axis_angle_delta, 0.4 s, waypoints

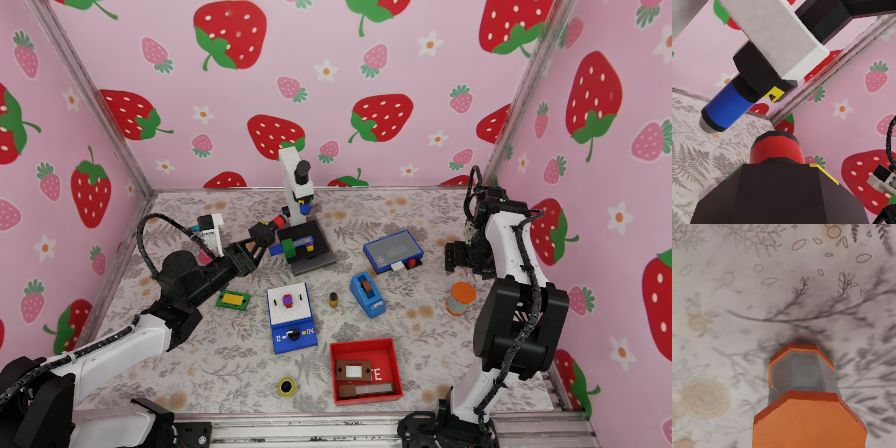R 321 -387 140, 9 -1 -100, -18 -98 -1, 83. L 341 95 256, 73 -68 0, -47 -51 72, 56. Camera -141 -67 884, 64 -1 -77, -2 -100 -1

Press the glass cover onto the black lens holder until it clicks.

right position: -2.0 -0.5 0.8; rotation: 0.17 0.74 -0.65 6.4; gripper: 8.4
left position: 0.0 -0.1 -0.1; rotation: 0.44 0.76 0.48 0.2; gripper: 1.5
